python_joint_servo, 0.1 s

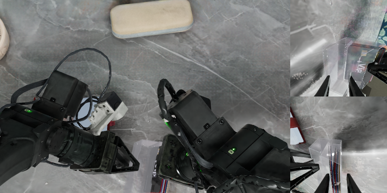R joints 38 99 65 -37 -12 57, 274 -49 63, 11 35 -93, -28 -89 -37, 30. L joints -26 116 69 -31 49 -16, 286 26 34, -22 -73 -64, -16 -62 77, 31. Camera 156 1 752, 34 -2 -94, -6 -100 0
right.servo_j([0.672, 1.728, 1.137, -0.646, -0.206, 0.996])
right.gripper.move(0.030)
left.servo_j([-0.448, 2.031, 1.196, -0.543, 0.858, -0.277])
left.gripper.move(0.031)

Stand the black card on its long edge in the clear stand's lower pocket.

right.servo_j([0.672, 1.725, 1.125, -0.634, -0.219, 0.984])
left.servo_j([-0.448, 2.028, 1.203, -0.554, 0.853, -0.273])
left.gripper.move(0.032)
